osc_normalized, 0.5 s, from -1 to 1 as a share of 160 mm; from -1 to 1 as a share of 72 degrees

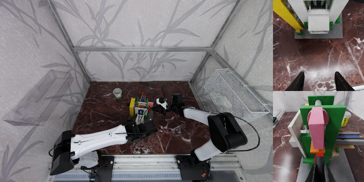R 323 -77 137, 15 93 -34, 99 -16 -1, 16. L 173 41 156, 49 -9 -87, -18 -98 0, 53. Camera -51 61 800, 64 -1 -77, -1 -100 0

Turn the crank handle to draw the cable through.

[0.003, 0.000, -0.001, 0.000, 0.000, 0.000, 1.00, 0.000, 0.000, 0.000, 0.000, 0.000, 0.000, -0.15]
